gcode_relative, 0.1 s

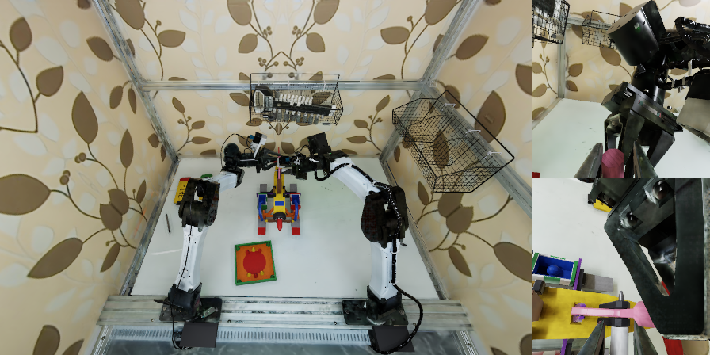R 474 -15 200, 28 77 -57, 90 1 44, 22. L 486 4 253, -4 -100 8, -98 5 18, 24. Camera -124 31 871, 64 3 -77, 2 -100 -2

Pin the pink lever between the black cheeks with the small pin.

T1 G91 G1 X-4.0 Y-7.3 Z4.6 A0.0 B0.3 C0.1 S21.3
T2 G91 G1 X-0.6 Y8.8 Z-0.4 A0.0 B0.0 C0.0 S22.7
